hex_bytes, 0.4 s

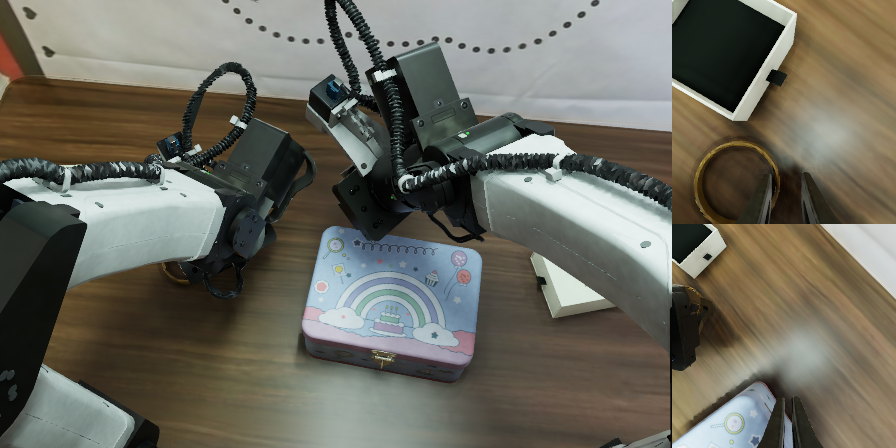R 20 600 374, -39 83 40, 72 0 69, 6. L -141 686 366, -26 86 43, 85 -1 53, 21. Camera 708, 0 87 49, 100 0 0

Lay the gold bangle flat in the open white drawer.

80380C8027EE80A803F378098077F77FA80A7FCC4F
